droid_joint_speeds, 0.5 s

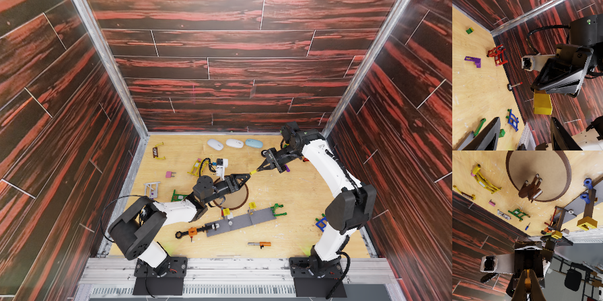R joints 17 103 100 -76 -45 72, 316 -91 250, -7 72 -69, -80 -46 -40, 5. L joints -41 90 34 56 22 -66, 286 -26 226, 45 -89 0, -36 -18 92, 51. Camera -114 51 911, 62 0 -78, 0 -100 0

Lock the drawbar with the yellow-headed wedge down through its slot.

[0.00, 0.00, 0.00, 0.00, 0.00, 0.00, 1.00, 0.00, -0.01, 0.01, -0.02, -0.01, 0.00, 0.45]
